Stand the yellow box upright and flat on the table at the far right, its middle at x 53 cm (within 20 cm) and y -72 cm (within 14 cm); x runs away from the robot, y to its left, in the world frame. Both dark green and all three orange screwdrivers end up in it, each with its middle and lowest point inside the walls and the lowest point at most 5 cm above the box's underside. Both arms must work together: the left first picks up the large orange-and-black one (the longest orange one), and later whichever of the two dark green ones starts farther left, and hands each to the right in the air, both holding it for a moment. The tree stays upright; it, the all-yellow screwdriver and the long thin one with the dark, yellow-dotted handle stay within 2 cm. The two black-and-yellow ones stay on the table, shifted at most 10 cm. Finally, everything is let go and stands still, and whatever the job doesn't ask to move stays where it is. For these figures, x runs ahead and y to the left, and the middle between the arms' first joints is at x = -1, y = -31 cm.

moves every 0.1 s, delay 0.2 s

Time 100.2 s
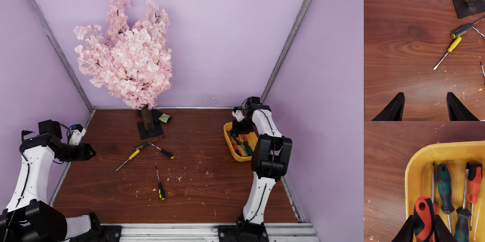C549 R574693401478594527597517518024 L399672355516590541598483499055

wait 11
R502505505504500500490
R503508510508500500490
R504516510509500500490
R505520511511500500490
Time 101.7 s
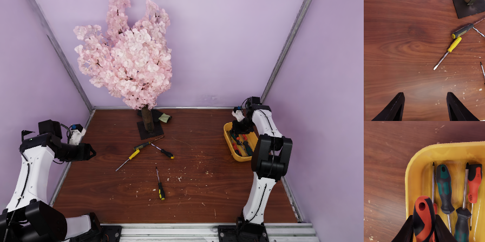C549 R574694401478594528597517518024 L399672355516590541598483499055

R505522510509500500490
R504522510507500500490
R503518511506499500490
R502518509504499500490
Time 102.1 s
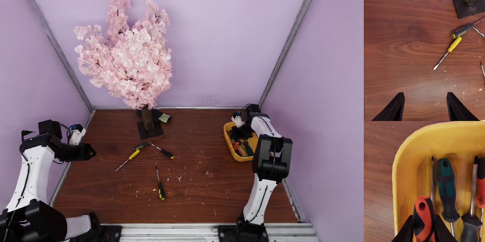C549 R574702400478593530597517518024 L399672355516590541598483499055

R501516506
R501515504
R501512504
R501510504
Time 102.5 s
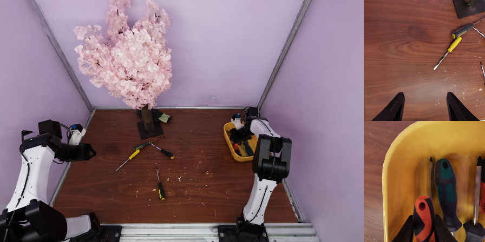C549 R575706400478592533597516519024 L399672355516590541598483499055

R501508505
R501508505
R501508504
R501508503
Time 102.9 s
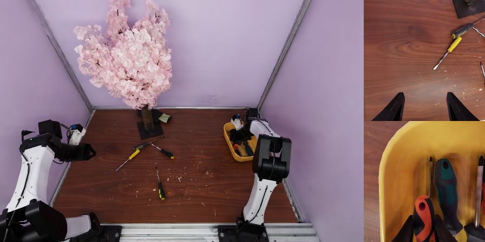C549 R575707401478592534597516519024 L399672355516590541598483499055

R501508503
R501509501
R500508500
R500504500
